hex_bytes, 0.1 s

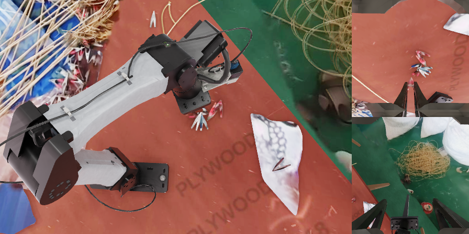R 366 518 257, 3 86 51, 100 0 -6, 92. L -136 768 191, -1 100 -1, 35 -1 -94, 14. Camera 844, -23 96 18, 97 23 0

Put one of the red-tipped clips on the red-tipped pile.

8008008008008008000006C773F7FE7F6809759E4B
